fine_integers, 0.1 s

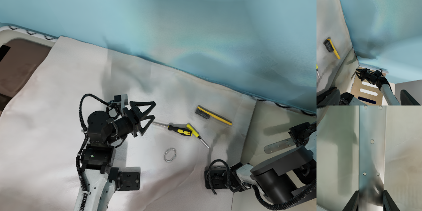R 138 -490 99, 12 -28 -95, -95 -30 -4, 31. L 215 74 246, 52 -84 -16, 22 -6 97, 79. Camera -7 53 867, 36 0 -93, -2 -100 -1
13769,-49023,9898,23795,-17596,4054,3115,21505,7390,24556,16362,6026,2920,7919

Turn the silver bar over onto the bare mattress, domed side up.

12513,-52119,6796,23005,-17361,4305,0,21309,7160,24763,16329,5893,2875,8032
